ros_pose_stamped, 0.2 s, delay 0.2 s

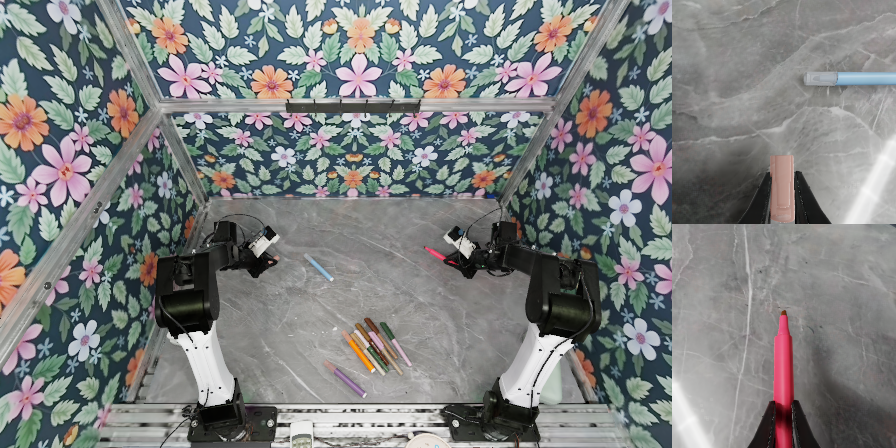R 436 -293 53, 44 56 -70, 77 -64 -3, 14. L 442 267 44, 41 -58 -71, -77 -64 8, 14. Camera -113 57 903, 64 1 -77, 0 -100 -1
right_pose: {position: {x: 0.4361, y: -0.2929, z: 0.0530}, orientation: {x: -0.837, y: -0.384, z: -0.346, w: 0.176}}
right_gripper: {position: 0.0139}
left_pose: {position: {x: 0.4420, y: 0.2672, z: 0.0443}, orientation: {x: 0.843, y: -0.380, z: 0.328, w: 0.194}}
left_gripper: {position: 0.0141}

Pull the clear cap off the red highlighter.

right_pose: {position: {x: 0.4362, y: -0.2897, z: 0.0271}, orientation: {x: -0.838, y: -0.384, z: -0.346, w: 0.175}}
right_gripper: {position: 0.0000}
left_pose: {position: {x: 0.4521, y: 0.2720, z: 0.0235}, orientation: {x: 0.844, y: -0.380, z: 0.340, w: 0.167}}
left_gripper: {position: 0.0000}
